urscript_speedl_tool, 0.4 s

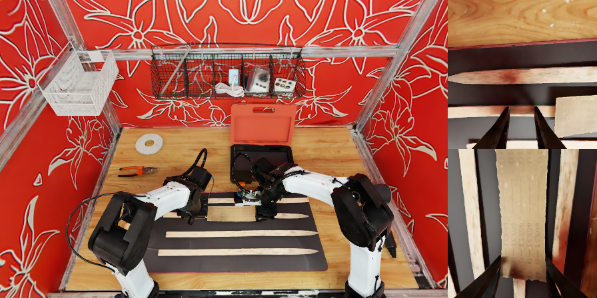R 117 849 418, -25 97 -2, 3 3 100, 58. L -113 855 417, 0 98 20, 100 1 -1, 37. Camera 875, -1 76 65, 100 1 0

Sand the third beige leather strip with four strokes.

speedl(in_tool([-0.088, -0.008, -0.023, 0.03, 0.06, 0.00]), a=5) # right
rq_move(144) # right
speedl(in_tool([0.000, 0.000, 0.000, 0.00, 0.00, 0.00]), a=5) # left
rq_move(157) # left
